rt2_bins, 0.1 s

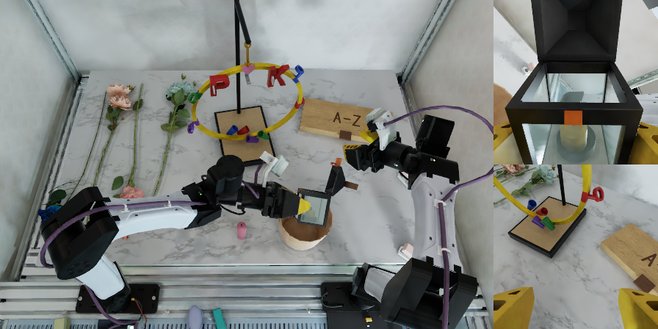R 318 -280 236, 66 58 -48, 65 -76 -2, 58. L 159 -138 228, -12 -99 -11, -54 -3 84, 61. Camera -158 -9 950, 50 -1 -87, -1 -100 1

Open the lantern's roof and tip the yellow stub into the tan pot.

0 128 128 128 128 128 128 95 128 129 127 138 151 132 198
